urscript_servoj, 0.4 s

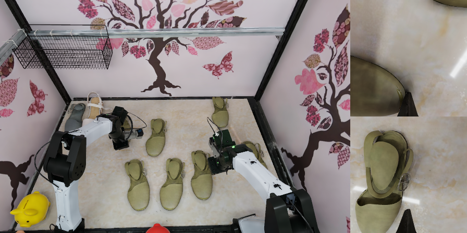R joints 13 74 47 -46 0 0, 259 -244 76, 28 7 -96, 23 -97 0, 0. L joints -16 120 87 -47 1 57, 415 191 18, 16 -4 -99, -94 -31 -14, 0. Camera -124 -50 884, 64 -2 -77, -3 -100 1
servoj([0.2316, 1.3002, 0.8266, -0.7942, -0.0059, -0.0023]) # right
rq_move(255) # right
servoj([-0.2802, 2.0969, 1.5143, -0.8154, 0.0131, 0.9908]) # left
rq_move(255) # left

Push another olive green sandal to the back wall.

servoj([0.3927, 1.0825, 0.6943, -0.8853, -0.0002, -0.2411]) # right
